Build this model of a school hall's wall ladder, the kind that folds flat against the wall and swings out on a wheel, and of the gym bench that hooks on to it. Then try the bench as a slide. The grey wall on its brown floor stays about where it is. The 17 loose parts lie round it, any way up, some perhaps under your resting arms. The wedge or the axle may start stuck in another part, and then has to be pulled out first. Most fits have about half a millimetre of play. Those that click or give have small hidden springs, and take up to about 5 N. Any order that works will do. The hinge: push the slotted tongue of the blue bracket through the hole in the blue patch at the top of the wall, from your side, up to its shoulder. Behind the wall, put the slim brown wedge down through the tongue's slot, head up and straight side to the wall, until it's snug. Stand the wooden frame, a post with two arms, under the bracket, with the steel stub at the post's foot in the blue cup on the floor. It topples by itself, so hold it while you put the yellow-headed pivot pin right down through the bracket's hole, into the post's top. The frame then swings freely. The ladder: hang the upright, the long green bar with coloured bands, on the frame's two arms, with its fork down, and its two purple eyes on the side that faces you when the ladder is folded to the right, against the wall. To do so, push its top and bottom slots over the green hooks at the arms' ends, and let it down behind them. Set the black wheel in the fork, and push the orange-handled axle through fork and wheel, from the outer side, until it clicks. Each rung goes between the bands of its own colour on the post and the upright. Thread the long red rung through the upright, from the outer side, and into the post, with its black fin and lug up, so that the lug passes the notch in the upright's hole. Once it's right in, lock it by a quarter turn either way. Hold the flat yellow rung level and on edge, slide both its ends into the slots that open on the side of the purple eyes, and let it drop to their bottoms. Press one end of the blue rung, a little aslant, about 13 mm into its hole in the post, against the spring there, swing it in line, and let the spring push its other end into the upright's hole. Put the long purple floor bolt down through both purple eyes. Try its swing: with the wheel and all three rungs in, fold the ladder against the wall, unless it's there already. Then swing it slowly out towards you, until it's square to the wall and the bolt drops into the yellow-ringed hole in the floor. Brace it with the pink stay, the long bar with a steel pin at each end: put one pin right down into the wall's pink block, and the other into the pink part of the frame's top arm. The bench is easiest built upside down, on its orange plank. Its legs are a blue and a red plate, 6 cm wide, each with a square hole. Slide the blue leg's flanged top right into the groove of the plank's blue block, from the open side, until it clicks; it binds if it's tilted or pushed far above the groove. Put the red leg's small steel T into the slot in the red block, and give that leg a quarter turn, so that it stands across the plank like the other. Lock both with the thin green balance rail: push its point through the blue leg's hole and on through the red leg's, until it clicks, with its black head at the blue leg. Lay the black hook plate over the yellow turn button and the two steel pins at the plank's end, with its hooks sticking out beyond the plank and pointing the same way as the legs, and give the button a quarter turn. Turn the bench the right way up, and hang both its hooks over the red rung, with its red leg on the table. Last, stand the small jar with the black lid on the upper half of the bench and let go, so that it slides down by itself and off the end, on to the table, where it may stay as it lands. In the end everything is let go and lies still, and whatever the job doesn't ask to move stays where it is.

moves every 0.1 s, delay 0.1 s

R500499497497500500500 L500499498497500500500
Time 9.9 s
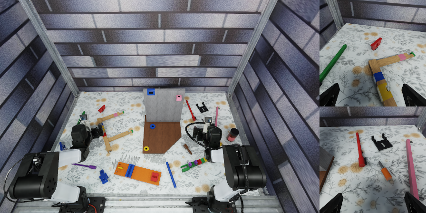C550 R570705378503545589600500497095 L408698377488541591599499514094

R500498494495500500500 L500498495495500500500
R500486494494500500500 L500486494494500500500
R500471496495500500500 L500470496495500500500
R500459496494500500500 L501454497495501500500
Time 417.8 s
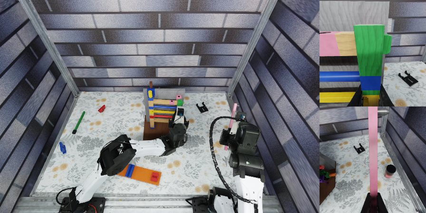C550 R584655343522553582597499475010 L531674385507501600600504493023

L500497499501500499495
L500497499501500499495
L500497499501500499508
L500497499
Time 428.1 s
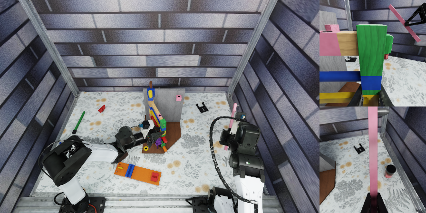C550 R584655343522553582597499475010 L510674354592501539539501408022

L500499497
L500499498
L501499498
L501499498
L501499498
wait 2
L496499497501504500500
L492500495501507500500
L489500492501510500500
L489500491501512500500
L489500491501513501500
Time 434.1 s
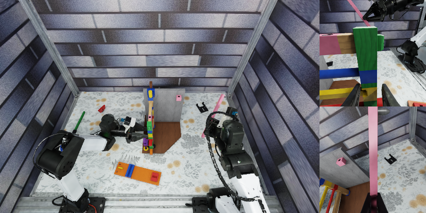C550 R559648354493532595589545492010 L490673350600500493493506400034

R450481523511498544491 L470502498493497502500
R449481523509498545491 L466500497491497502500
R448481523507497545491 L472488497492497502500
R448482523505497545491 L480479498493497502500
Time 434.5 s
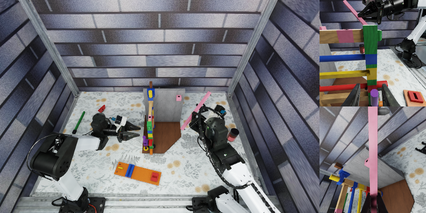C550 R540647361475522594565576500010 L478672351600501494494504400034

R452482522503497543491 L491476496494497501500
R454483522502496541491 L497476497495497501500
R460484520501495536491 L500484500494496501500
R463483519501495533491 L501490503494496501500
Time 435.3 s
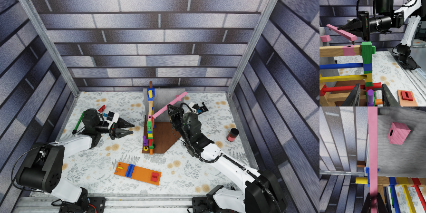C550 R515648373458507591512599498009 L475664348600501493493504400034

R484486506503496513491 L502495505496495501500
R489490503503497509491 L503496505496495501500
R493490502503498506491 L503496505496495501500
R494491501503498504491 L503496504497495500500
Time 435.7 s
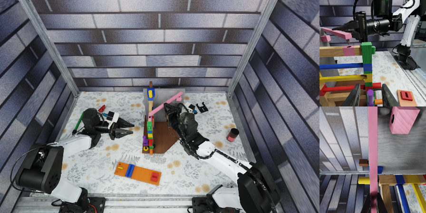C550 R512648374456502590503600499009 L475664349600501493493504400034

R495494501502498503491 L503496504497495500500
R495496501 L503496504497495500500
R495497501 L503497504496495501500
R496497501 L503498504495495501500
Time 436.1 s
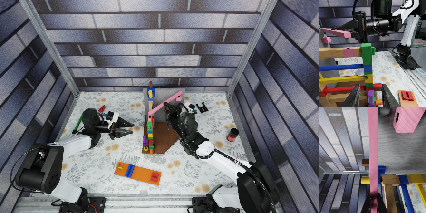C550 R511647375456501590501600500010 L475663349600501493493506400034

R496497501 L503498504495495501500
R496497501 L503497504495495501500
R496498501 L503497504496495501500
R496498501 L503497504496495501500
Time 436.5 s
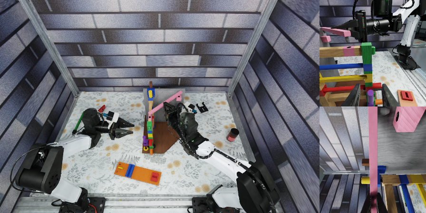C550 R511647375456501590501600500010 L475664349600501493493504400034

R496498501 L503497505496495500500
R496498501 L503496505496495500500
R496498501 L503496505497495500500
R497498501 L503498504495495501500
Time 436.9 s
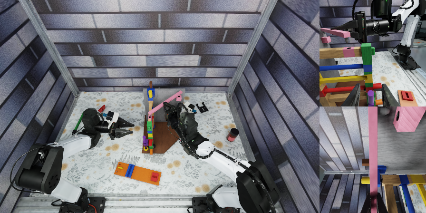C550 R511647375455501589501600500010 L475663349600501493493506400034

R498497500 L503499504495495501500
R498497500 L503499504495495501500
R498497500 L503498505495495501500
R498498500 L503498504495495501500
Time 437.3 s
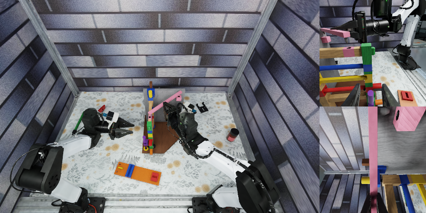C550 R511647375455501589501600500010 L475663349600501493493505400034

R498497500 L503498504496495501500
R498497500 L503497505496495501500
R498497500 L503497505496495500500
R498497500 L503497505496495500500
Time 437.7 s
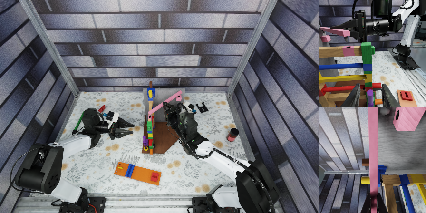C550 R511647375455500589501600500010 L475664348600501493493504400034

R498497500 L503497505497495500500
R498497500 L503499504495495501500
R498497500 L503500504495495501500
R498497500 L503500504494495501500
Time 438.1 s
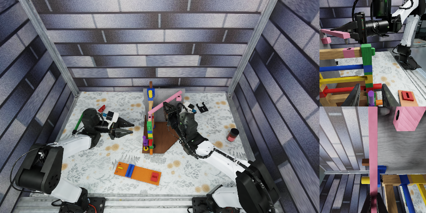C550 R511647375455500589501600500010 L475663349600501493493505400034

R498498500 L503499505495495501500
R498498500 L503499504495495501500
R498498500 L503499504495495501500
R498498500 L503498505495495501500
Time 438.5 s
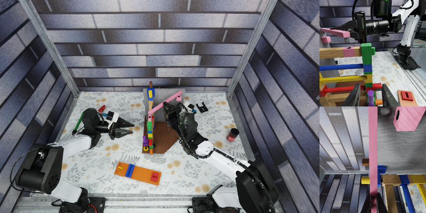C550 R511647375455500589501600500010 L475663349600501493493505400034

R498497500 L503498505496495501500
R497499500 L503498505496495501500
R497500500502499502491 L503497505496495501500
R497502500 L503497505496495500500
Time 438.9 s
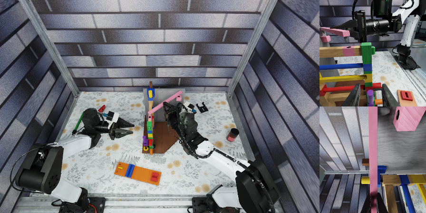C550 R511647375455500589500600500010 L475664348600501493493504400034

R497504500 L503497505496495500500
R498506499 L503496505497495500500
R498507498 L503498504495495501500
R499507497 L503499504495495501500
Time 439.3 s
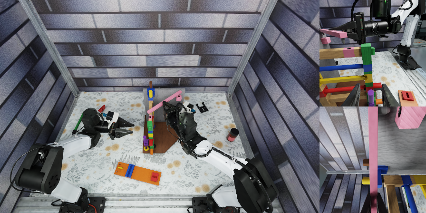C550 R510647376455498589498600501010 L475663349600501493493506400034

R499508497 L503500504494495501500
R499508497 L503499504495495501500
R500509497 L503498504495495501500
R500509497 L503498504495495501500
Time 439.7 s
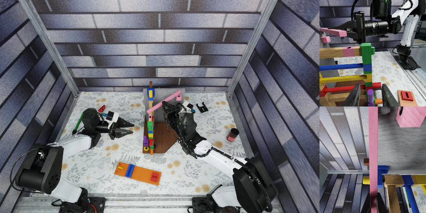C550 R510647376455497589498600502010 L475663349600501493493505400034

R500509497 L503498504496495501500
R500509497 L503498505496495501500
R500509497 L503497505496495501500
R500509497 L503497505496495500500
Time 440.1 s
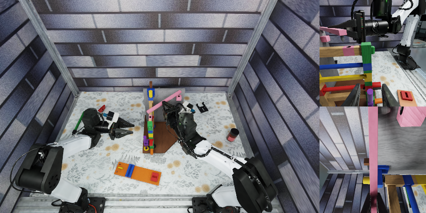C550 R510646376455497589498600502010 L475664348600501493493504400034

R501509498 L503496505497495500500
R502510498 L503496505497495500500
R502511498498500498491 L503498504495495501500
R503511499498501497491 L503499504495495501500
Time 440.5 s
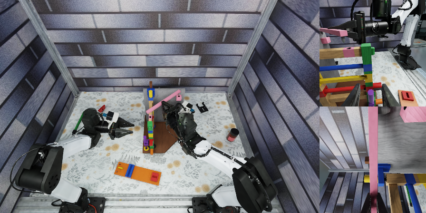C550 R509646375453495588497600503010 L475663349600501493493506400034

R504512499497502497491 L503499504494495501500
R505512500497502497491 L503498504495495501500
R505512500497502497491 L503498504495495501500
R506512500497503497491 L503498505496495501500
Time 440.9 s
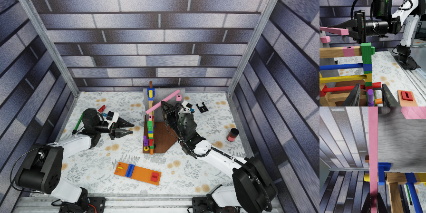C550 R508646375452495588497600503010 L475663349600501493493504400034

R506512500497503497491 L503498504496495501500
R506512501497503497491 L503497504496495501500
R506512501497503497491 L503497505496495500500
R506512501497503497491 L503496505496495500500
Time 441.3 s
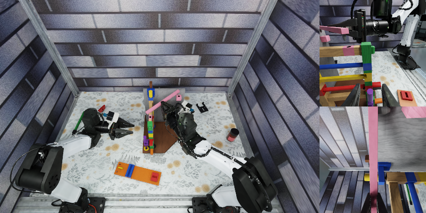C550 R508646375452495588497600503010 L475664348600501493493504400034

R506512501497503497491 L503497505497495500500
R506512501497503497491 L503498504495495501500
R506512501497503497491 L503499504495495501500
R506511500497503498491 L503500504494495501500
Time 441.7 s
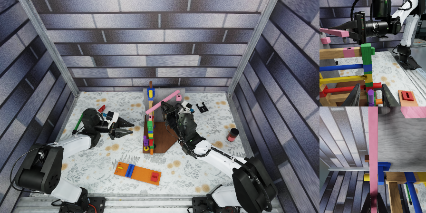C550 R508647375452496588498600503010 L475663349600501493493505400034

R505507500498502498491 L503499505495495501500
R504503500 L503498505495495501500
R504499501 L503498504495495501500
R503498500 L503498505496495501500
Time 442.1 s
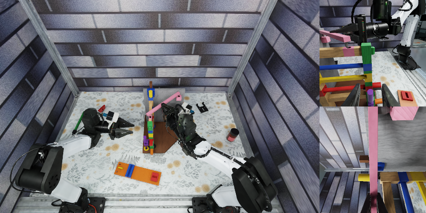C550 R509649375452499588499600501010 L475663349600501493493504400034

R503498500 L503498505496495501500
R502498500 L503497505496495501500
R502498500 L503497505496495500500
R502498500 L503496505496495500500
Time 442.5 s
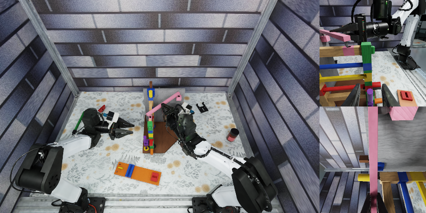C550 R509649375452499588500600501010 L475664348600501493493504400034

R503498500 L503497505497495500500
R503498500 L503498504496495501500
R503498500 L503499504495495501500
R502498500 L503500504494495501500
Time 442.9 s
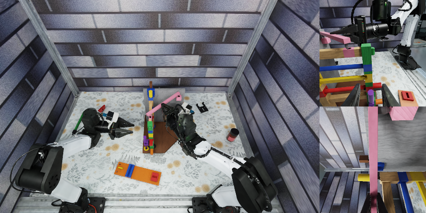C550 R509649375452499588500600501010 L475663349600501493493505400034

R502498500 L503499504495495501500
R502498500 L503498505495495501500
R502499502 L503498504495495501500
R502499503 L503498504496495501500
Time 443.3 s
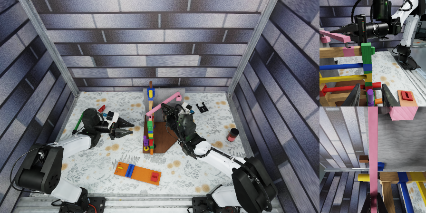C550 R509649375452499588500600501010 L475663349600501493493504400034

R502500503500502500491 L503498505496495501500
R502500503 L503497505496495500500
R502500503 L503497504496495500500
R502500503 L503497504496495500500
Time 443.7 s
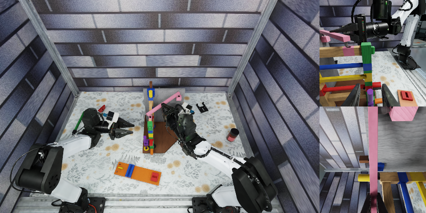C550 R509649375453499588500600501010 L475663349600501493493505400034

R500499501 L503499504495495501500
R498499500500500501491 L503500504495495501500
R500498499 L503500504494495501500
R503498500 L503499504495495501500
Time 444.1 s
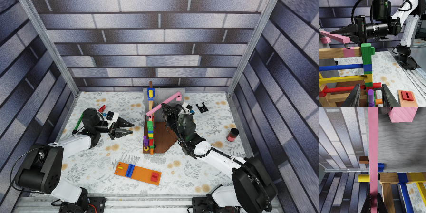C550 R509649375453499588500600501010 L475663349600501493493505400034

R504498500 L503499504495495501500
R503499499501499501491 L503499504495495501500
R504499499 L503499504495495501500
R503498498 L503498505496495501500
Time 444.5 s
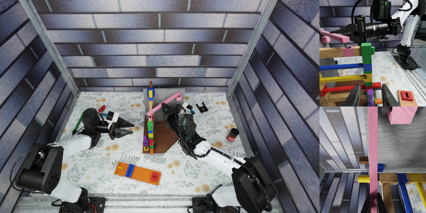C550 R510650375453499588500600500010 L475663349600501493493505400034

R502497498 L503498505496495501500
R501497498 L503498504496495501500
R501497498 L503497505496495501500
R501497498 L503497505496495500500
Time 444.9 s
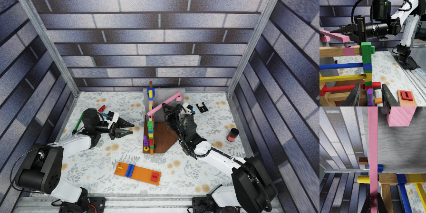C550 R510650375453499588500600501010 L475664348600501493493504400034

R501497498 L503497505496495500500
R501497498 L503497505496495500500
R501497498 L503499504495495501500
R500497498 L503500504494495501500
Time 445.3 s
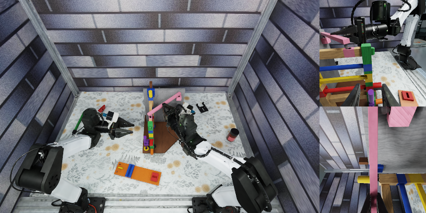C550 R510650375453499588499600501010 L475663349600501493493506400034

R500497498 L503500504494495501500
R500497498 L503499504495495501500
R500497499 L503499504495495501500
R500497499 L503499504495495501500
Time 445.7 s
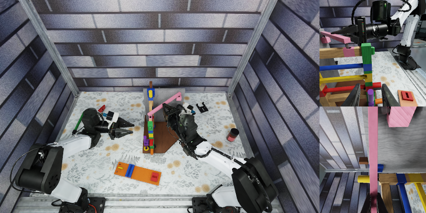C550 R510650375453499588499600501010 L475663349600501493493505400034

R499497499 L503499504495495501500
R499497499 L503498504496495501500
R499496499 L503498504496496501500
R499496499 L503499505497496500500
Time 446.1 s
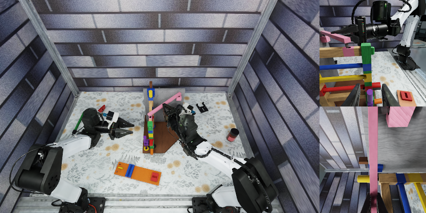C550 R510650375453499588499600501010 L475663348600501493493503400034

R499496499 L503498505497496500500
R499496499 L503498505498496500500
R499496499 L503500505497496501500
R499497499 L503500505496496501500
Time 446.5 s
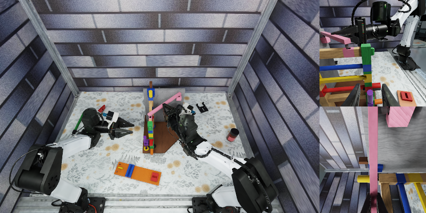C550 R510650375453499588499600501010 L475663348600501493493504400034

R500497500 L503500505496496501500
R500496500 L503499505497496500500
R500497500 L503498505498495500500
R500497500 L503498505498495500500
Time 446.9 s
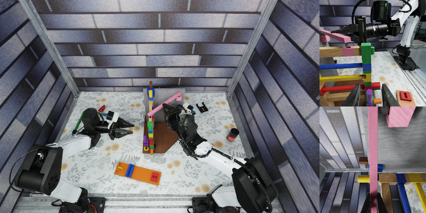C550 R510650375453499588499600501010 L475663348600501493493504400034

R500497500 L503500505497496501500
R500497500 L503500505496496501500
R499497499 L503500505496496501500
R499497499 L503499505497496500500
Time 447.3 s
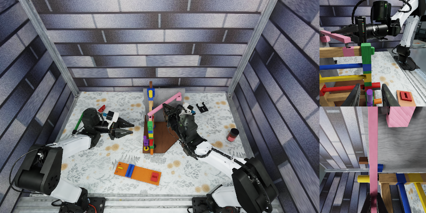C550 R510650375453499588499600501010 L475663348600501493493503400034

R500497500 L503498505498496500500
R500497500 L503498505498496500500
R500497500 L503500505497496501500
R499497500 L503500505497496501500
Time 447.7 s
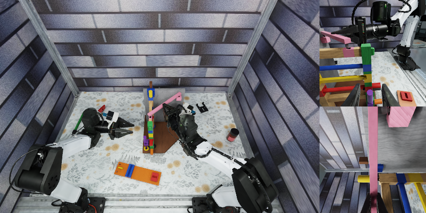C550 R510650375453499588499600501010 L475663348600501493493504400034

R500497500 L503500505496495501500
R500497500 L503499505497495500500
R500497500 L503498505498496500500
R500497500 L503498505498496500500
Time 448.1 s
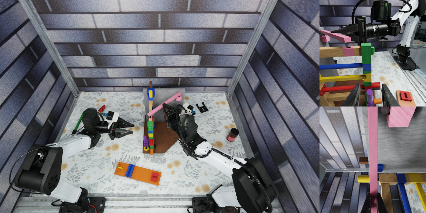C550 R510650375453499588499600501010 L475663348600501493493504400034

R500497500 L503500505497496501500
R499498500 L503500505496496501500
R499498500 L503500505496496501500
L503499505497496500500
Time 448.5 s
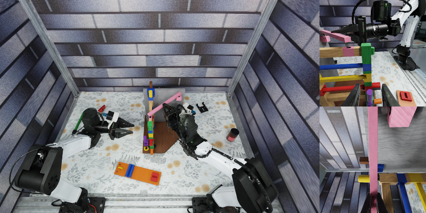C550 R510650375453499588499600501010 L475663348600501493493503400034

L503498505498496500500
L503498505498495500500
L503500505497495501500
L503500505497496501500
